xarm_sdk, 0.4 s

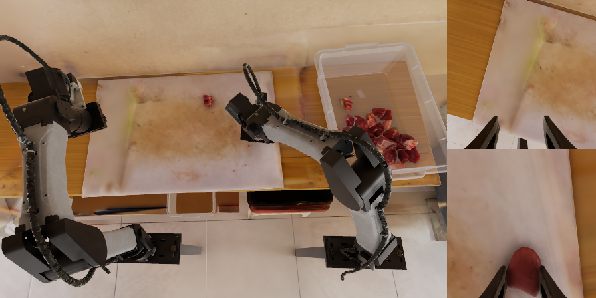R 355 -27 25, 32 -6 -95, -12 -99 2, 35. L 313 418 209, 38 13 -91, 33 -95 1, 49. Camera -6 22 872, 34 7 -94, 2 -100 -7
right.set_servo_cartesian([355.5, -27.1, 24.7, 178.9, -19.0, -6.5])
right.set_gripper_position(321)
left.set_servo_cartesian([312.9, 418.2, 209.3, 179.7, -23.8, 19.2])
left.set_gripper_position(445)

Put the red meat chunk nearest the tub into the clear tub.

right.set_servo_cartesian([355.4, -27.2, 24.6, 178.8, -19.0, -6.5])
right.set_gripper_position(255)
left.set_gripper_position(453)
